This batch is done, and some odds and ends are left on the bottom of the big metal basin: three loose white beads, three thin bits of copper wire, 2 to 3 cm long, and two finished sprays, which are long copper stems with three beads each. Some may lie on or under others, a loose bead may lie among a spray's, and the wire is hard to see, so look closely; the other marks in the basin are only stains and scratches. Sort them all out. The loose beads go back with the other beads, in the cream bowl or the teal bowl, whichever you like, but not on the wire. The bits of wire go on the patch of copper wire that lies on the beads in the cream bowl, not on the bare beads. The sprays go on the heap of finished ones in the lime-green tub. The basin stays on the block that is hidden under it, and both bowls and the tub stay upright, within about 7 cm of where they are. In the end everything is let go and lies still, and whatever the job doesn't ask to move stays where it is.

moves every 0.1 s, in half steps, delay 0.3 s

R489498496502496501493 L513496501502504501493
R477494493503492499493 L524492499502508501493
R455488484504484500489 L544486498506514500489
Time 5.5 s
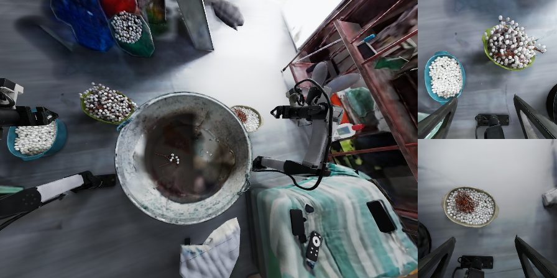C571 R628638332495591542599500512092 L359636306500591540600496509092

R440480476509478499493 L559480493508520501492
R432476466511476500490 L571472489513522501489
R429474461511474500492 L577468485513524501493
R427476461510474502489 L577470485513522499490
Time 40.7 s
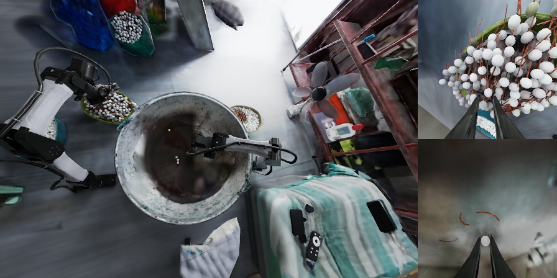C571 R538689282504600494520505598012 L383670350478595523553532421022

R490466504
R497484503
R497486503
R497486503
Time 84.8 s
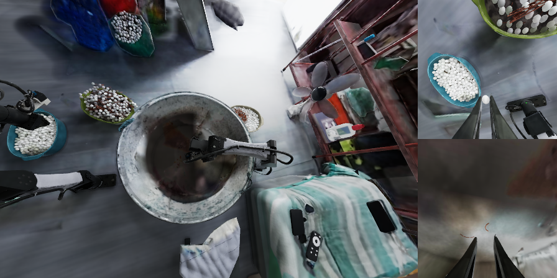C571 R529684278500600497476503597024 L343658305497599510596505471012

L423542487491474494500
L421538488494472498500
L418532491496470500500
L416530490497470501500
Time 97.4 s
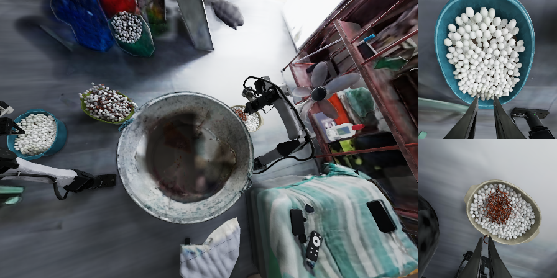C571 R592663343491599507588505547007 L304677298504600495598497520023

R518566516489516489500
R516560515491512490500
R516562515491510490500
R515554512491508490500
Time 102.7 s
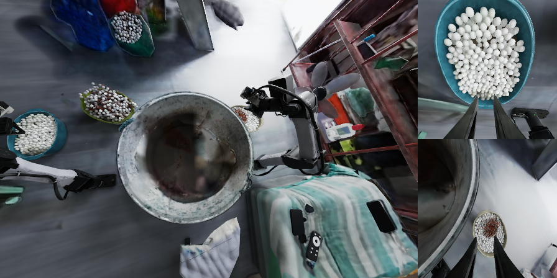C571 R574628332468586540537472589024 L304677298504600495598497520023

R454502415507448492500
R456518416504448489500
R459530419502450484500
R462532423502450484500
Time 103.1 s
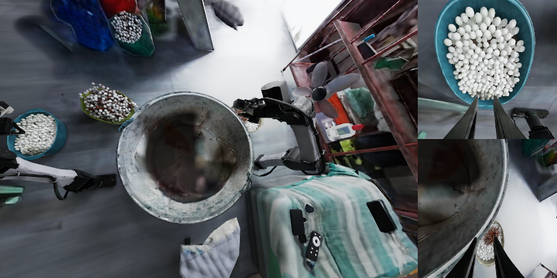C571 R564627322462585535512467594024 L304677298504600495598497520023

R467538427503450482500
R468550429502450479500
R468556434502450479500
R467558436503450477500
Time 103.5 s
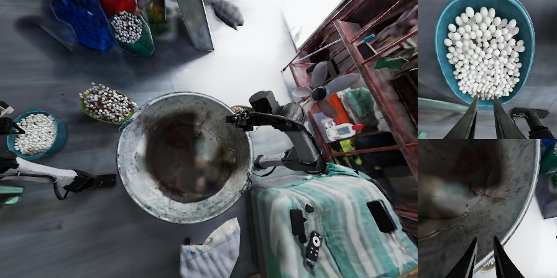C571 R556631312461588526487467593024 L304677298504600495598497520023

R469558438502450479500
R471560437502450479500
R473560438501450481500
R474560436499450480500
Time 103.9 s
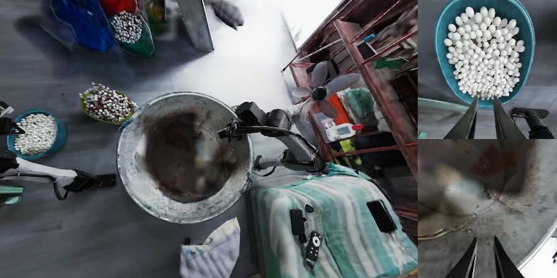C571 R550640303467593517462471588024 L304677298504600495598497520023

R476562437498450482500
R478562435498448482500
R482562432498448484500
R480562430497446486500
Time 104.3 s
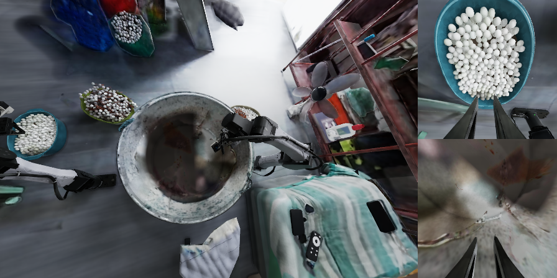C571 R545650295475596510440476576024 L304677298504600495598497520023

R482562431497446486500
R483564429495444485500
R486564428495444485500
R487564428494444487500
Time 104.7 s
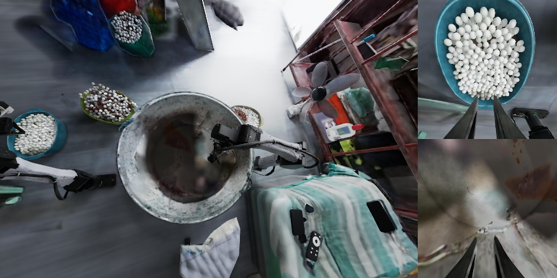C571 R541660287482598505422483560024 L304677298504600495598497520023

R493544446495458491500
R497540454495464491500
R497536458496468494500
R498540456494470493500
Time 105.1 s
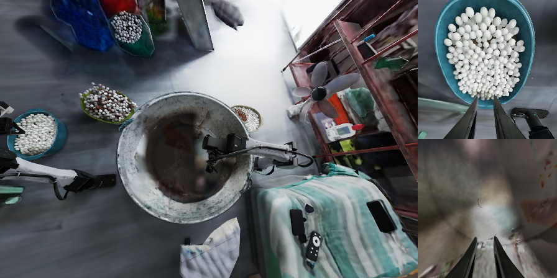C571 R537671278489599501409490540024 L304677298504600495598497520023

R502536462494474493500
R504530467493480495500
R505526472494482498500
R505524472494486498500
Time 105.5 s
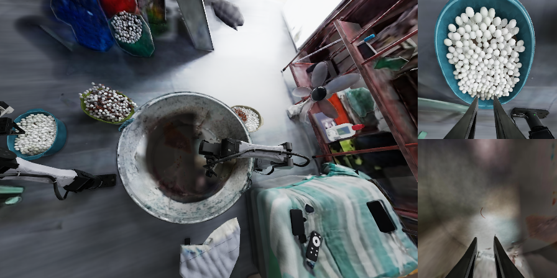C571 R536677275492600500404493528024 L304677298504600495598497520023

R507522472494486498500
R505522472494486498500
R506522474494486498500
R506520474495488496500
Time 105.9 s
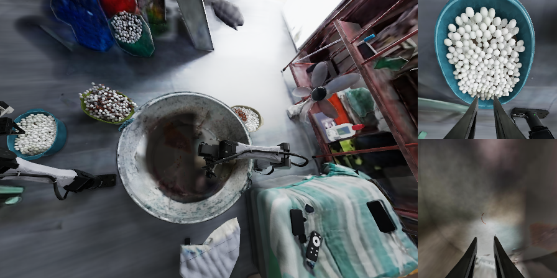C571 R535680274493600500403493524024 L304677298504600495598497520023

R506514474493488495500
R505510476494490498500
R504506478494490498500
R504504478494490498500
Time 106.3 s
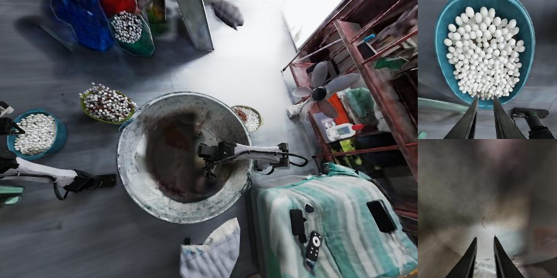C571 R535683273494600500403494522024 L304677298504600495598497520023

R504502478494490500500
R504502478494492500500
R505502481494494498500
R504500489
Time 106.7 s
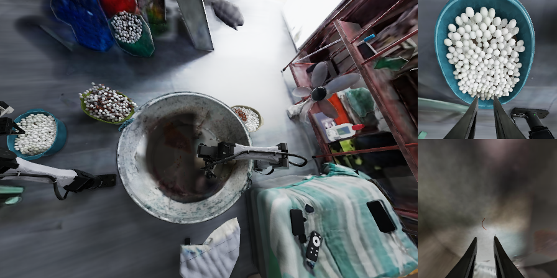C571 R535684273494600499403494522024 L304677298504600495598497520023

R502500494
hold
hold
hold
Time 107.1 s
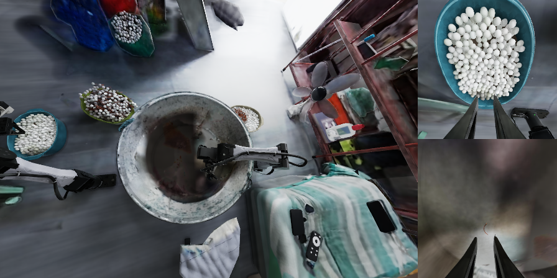C571 R535684270494600497402495519024 L304677298504600495598497520023

hold
R504512500
R509522499502500501500
R508526501
R502518501
R497510503
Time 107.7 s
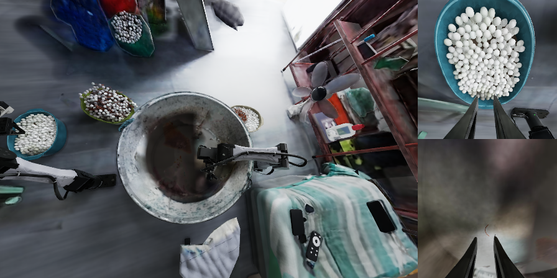C571 R536686270496600496402496519024 L304677298504600495598497520023

R497510503
R497512503
R499514502
R501514503502500501495
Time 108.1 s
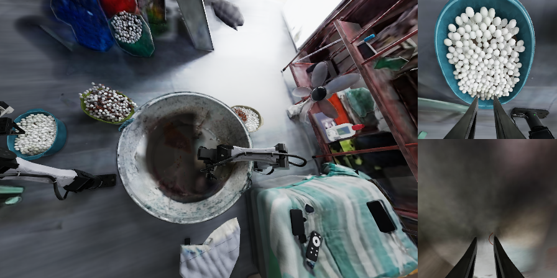C571 R537690270496600496402496518024 L304677298504600495598497520023

R501514503502500501495
R504514501501500498495
R506514500501500496495
R508514501501500496495
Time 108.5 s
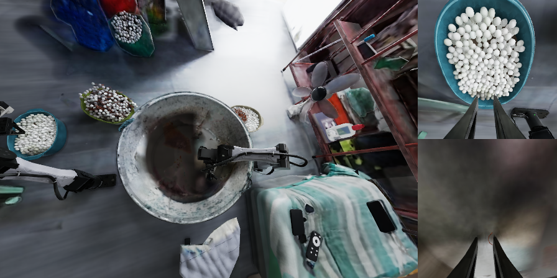C571 R536690270493600497402494518020 L304677298504600495598497520023

R510514502500500496495
R510514502500500494495
R513514501500500494495
R511514500500500494495
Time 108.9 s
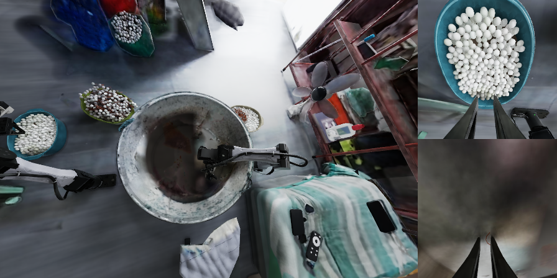C571 R535690270491600497402492518013 L304677298504600495598497520023

R513512501500500494495
R513514501500500494500
R513512501500500494500
R511512500500500494500
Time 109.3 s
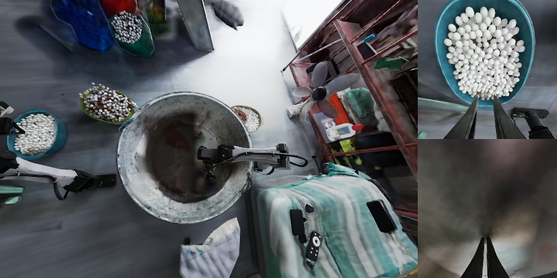C571 R534690270490599497402491518002 L304677298504600495598497520023

R511512500500500494500
R511498500500500494500
R511486500500500494500
R509466499
R499448502
R480424503502500507500
R468408505501500513500
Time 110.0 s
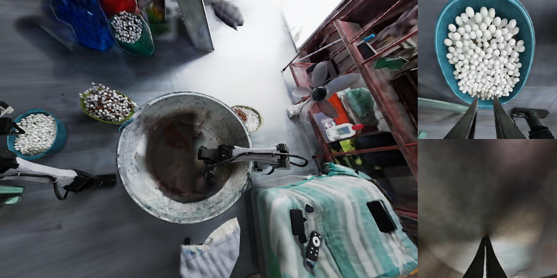C571 R537689270495600497402495518000 L304677298504600495598497520023

R468428505502500516500
R471454503501500513500
R480470503502500512500
R478472502502500512500
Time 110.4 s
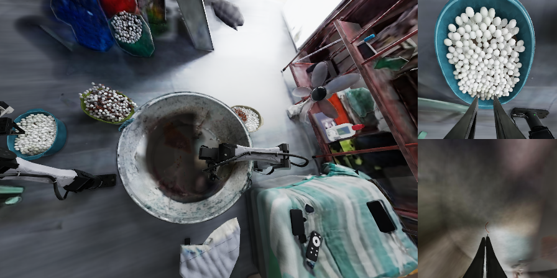C571 R539682270499600497402500518000 L304677298504600495598497520023

R480472503502500512500
R479472505502502512500
R483476504501502509500
R490484503502502507500
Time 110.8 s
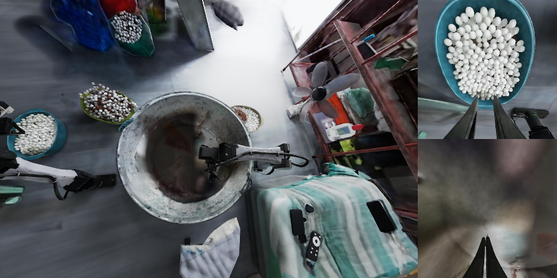C571 R538680270498600497402499518000 L304677298504600495598497520023

R495490502
R499494502
R499494502
R499494502
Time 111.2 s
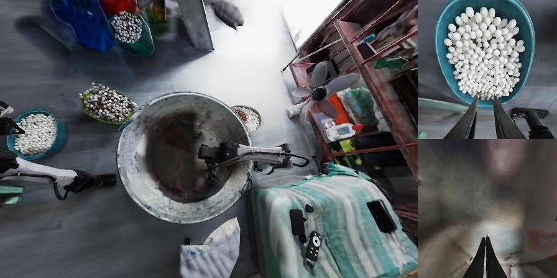C571 R536678270494600497402495518000 L304677298504600495598497520023

R499494502
R499494502
R499494502
R500494500
R500494500
R500496500
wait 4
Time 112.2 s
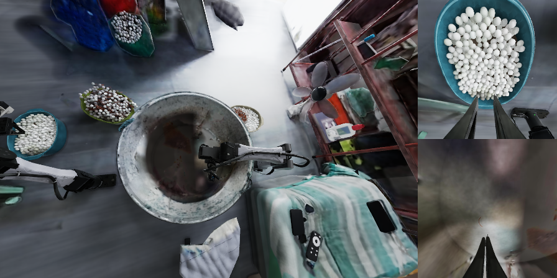C571 R536677270494600497402494518000 L304677298504600495598497520023

R506508500499494497522
R513516499499490497522
R518528498499488497513
R525540497498486495500
R525550497498486493500
R524554499497486490500
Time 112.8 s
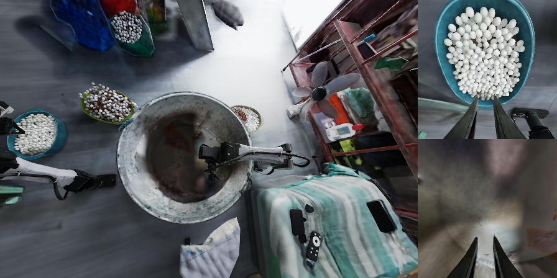C571 R537677270493600497402494518022 L304677298504600495598497520023

R520542499498488493500
R516534498498492495500
R513532499498494495500
R512534498498496495500
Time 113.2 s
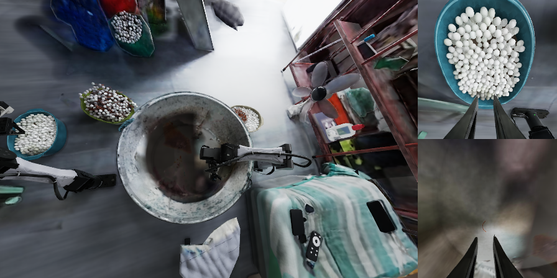C571 R538682270494600497401495513022 L304677298504600495598497520023

R512534498498496495500
R513532499498496495500
R513532499497496492500
R513534499498496495500
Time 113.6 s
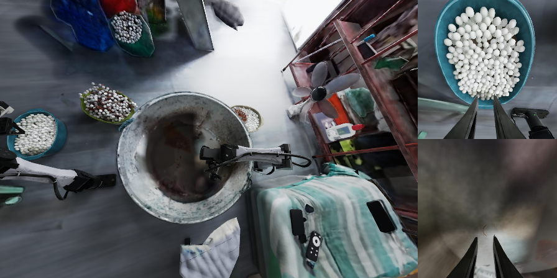C571 R538685270494600498401494512022 L304677298504600495598497520023

R512534498498496495500
R515534500497496492500
R513530499497496492500
R513528499497496492495
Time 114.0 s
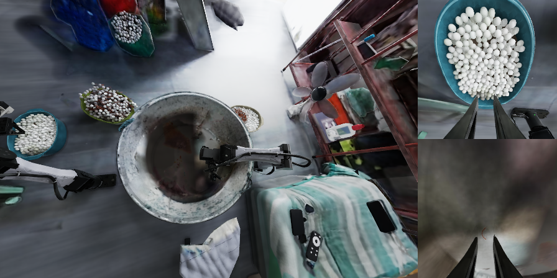C571 R538687270493600498401494512022 L304677298504600495598497520023

R513526499497496492495
R513526499497496492495
R513526499497496492495
R513526499497496492495
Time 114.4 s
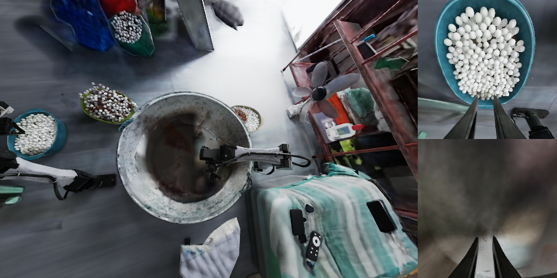C571 R538688270493600498401494511019 L304677298504600495598497520023

R512522498497496492495
R505516498498498495495
R503514497497500497495
R505514498500500496495
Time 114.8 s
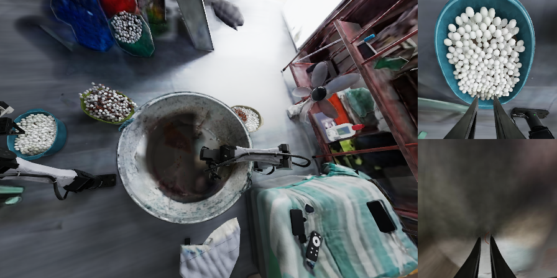C571 R539689270495600497401495510011 L304677298504600495598497520023

R507512498
R509512499498500493500
R507512498
R504512500
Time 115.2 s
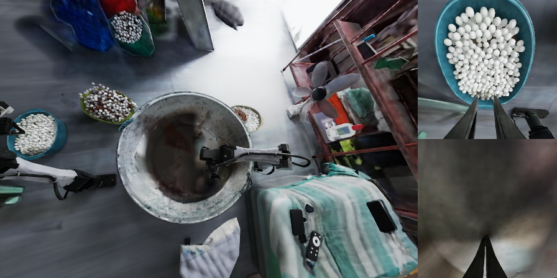C571 R539689270494600497401494509000 L304677298504600495598497520023

R504510500500500496509
R504510500
R504510500
R504510500
R504510500
R504510500
R504510500
R504510500
R504510500
R504510500
R504510500
R504510500
R504510500
R504504500
R504496500
R504490500499502497514
R505484498500502500510
R500484500500502504511
R494484500500502506506
R496488500
R496492500
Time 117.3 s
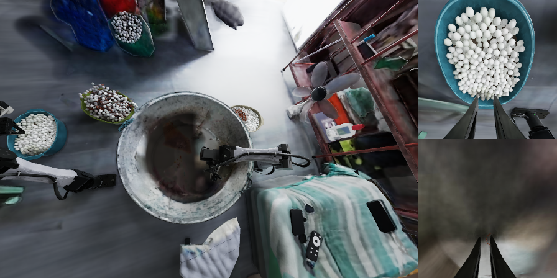C571 R541690269497600496400497509013 L304677298504600495598497520023

R496498500
R496504500
R496504500
R496506500
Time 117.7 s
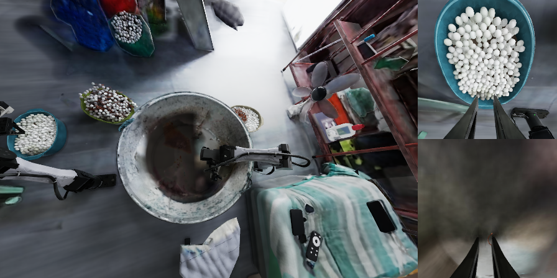C571 R541690269497600496400497509017 L304677298504600495598497520023

R497508501
R497508501
R497508501
R497508501500502500495
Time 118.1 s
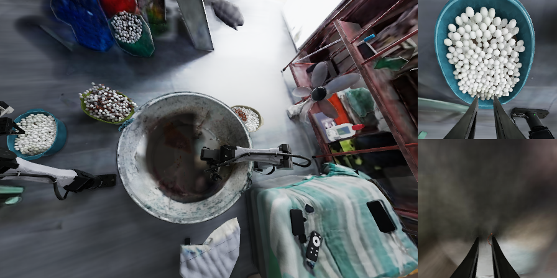C571 R541690269496600496400496509017 L304677298504600495598497520023

R497508501500502500495
R500508500501502498495
R502510501
R504510501
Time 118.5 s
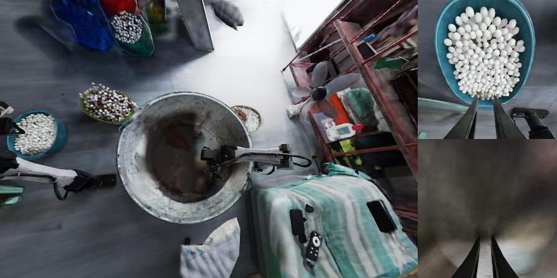C571 R540690269494600496401495509014 L304677298504600495598497520023

R504510501
R504510500
R504510500
R504512501
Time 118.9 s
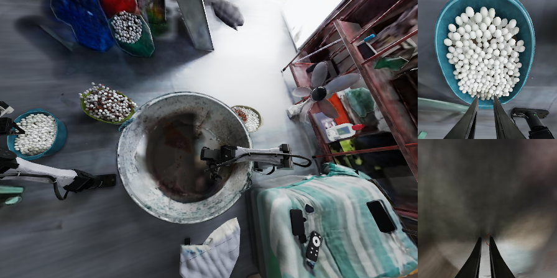C571 R540690269494600496401494509011 L304677298504600495598497520023

R504512501
R504512501
R504512501
R504512501
R504512500
R504512500
R504512501
R504512501
R504512501
R504512500
R504512500
R504512501
R504510501
R504510501
R504498501
R504486501
R499468502501502498506
R497448501500502500506
R487426501502502507511
R475408503503502514508
R473424504502502516500
R476446506503502514500
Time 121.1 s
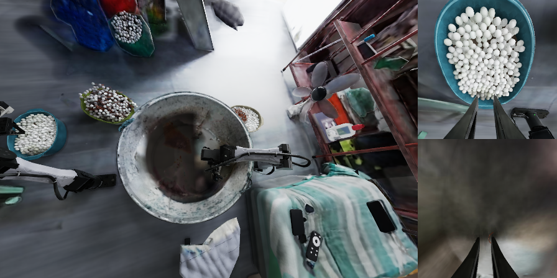C571 R543688269501600495400501509018 L304677298504600495598497520023

R481462503502502512500
R484466502502502512500
R483468504502502512500
R484468502502502512500
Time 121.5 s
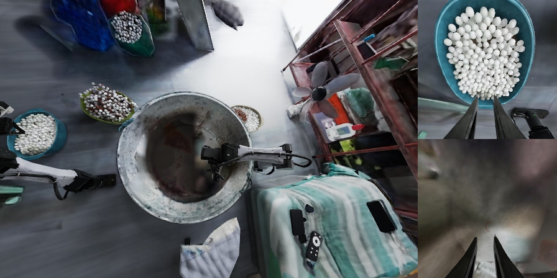C571 R542681269500600496400500509024 L304677298504600495598497520023

R486472503503502510500
R493480502502502507500
R497486503
R499490502
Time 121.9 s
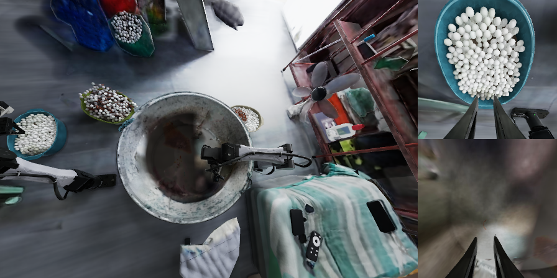C571 R540679269497600496400498509024 L304677298504600495598497520023

R499490502
R500490500
R501492503
R499496502
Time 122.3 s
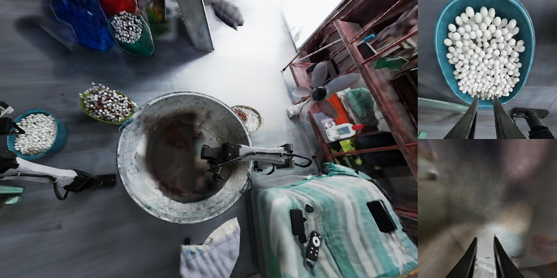C571 R540678269496600496400496509024 L304677298504600495598497520023

hold
hold
hold
R506514502
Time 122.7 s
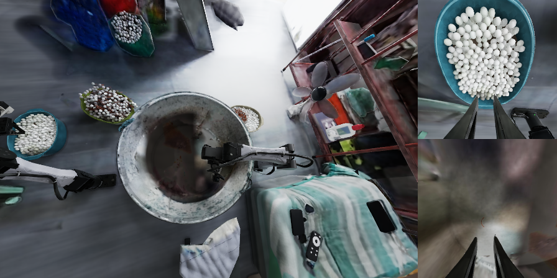C571 R540677269494600496401495510024 L304677298504600495598497520023

R510528502502498501500
R519546501
R523554501
R522548500502496494500
R517538500502496494500
R513532501
R510532502
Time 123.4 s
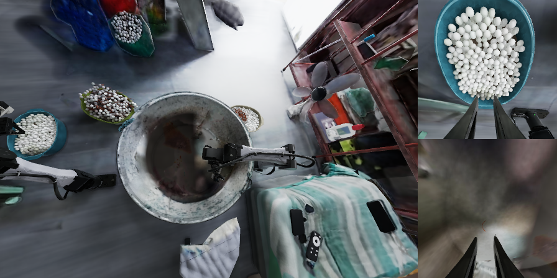C571 R541682269493600497401493510024 L304677298504600495598497520023

R511534500
R511530500
R511530500
R511532500
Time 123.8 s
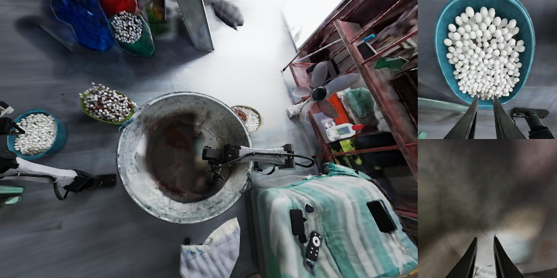C571 R541685270493600497401493510024 L304677298504600495598497520023

R512532498
R513532499498498493500
R513530501498498493500
R513528499498498493492
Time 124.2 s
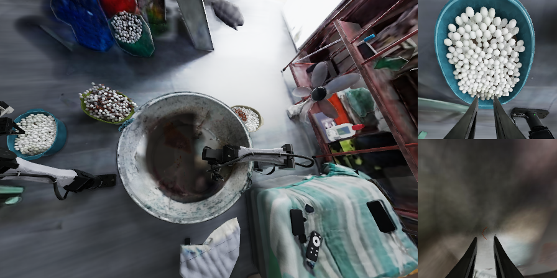C571 R541687270492600498401493510024 L304677298504600495598497520023

R512526498498498493492
R512526498498498493500
R512526498498498495500
R512526498498496495500
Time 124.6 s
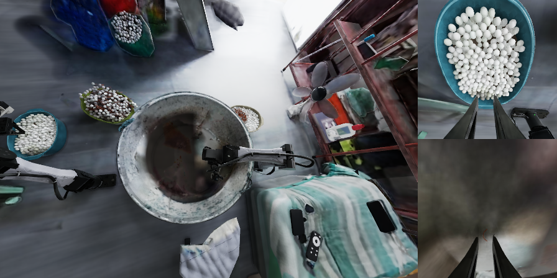C571 R541688270492600498401493510018 L304677298504600495598497520023

R512520498498498493500
R504512500500498496495
R503510499499498497495
R503510499
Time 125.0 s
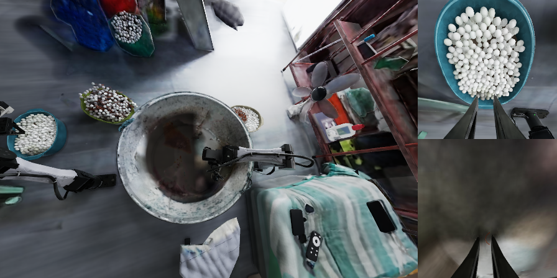C571 R542690270493600497401494509016 L304677298504600495598497520023

R503508499
R503508499
R503508499
R503508499
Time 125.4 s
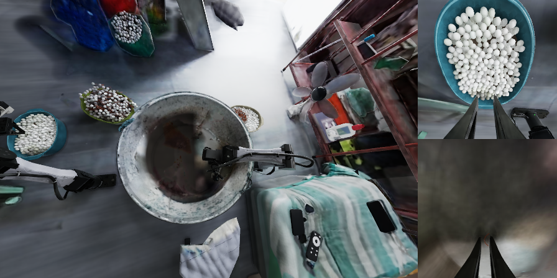C571 R542690270494600497401494509012 L304677298504600495598497520023

R503508499
R503508499
R503508499
R503508499
R503508499
R503508499
R503508499
R503508499
R503508499
R503508499
R503508499
R503508499
R503508499
R503508499
R503508499
R503508499
R503508499
R503508499
R503508499
R503508499
R503508499
R503508499
R503508499
R503508499
R503508499
R503508499
R503508499
R503508499
R503508499
R503508499
R503508499501500498495
R503508499499500497495
R507508498
R507508498
R507508498
